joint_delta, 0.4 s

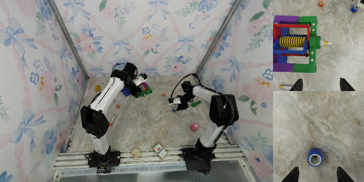R joints 3 106 71 -53 -15 -87, 336 -244 57, 3 26 -97, 100 0 3, 55. L joints -26 102 106 -68 15 28, 359 81 249, 26 -42 -87, -85 -52 0, 53. Camera -123 113 859, 62 -3 -78, -5 -100 1

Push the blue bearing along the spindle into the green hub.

R512524472542500514501 L500500500501499500501
